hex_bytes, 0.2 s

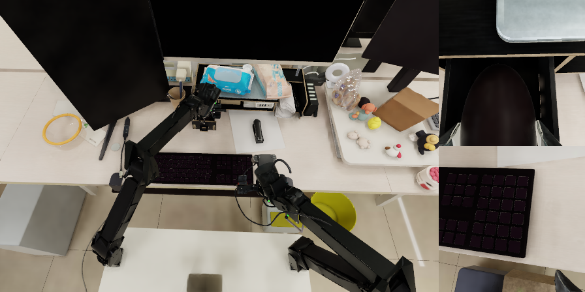R 123 796 329, -22 77 60, 98 19 11, 88. L -56 808 639, 0 80 60, 100 2 -3, 57. Camera 980, 0 86 50, 100 0 0

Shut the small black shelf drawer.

80080080080080080000382C7FC7E580981A7F0621
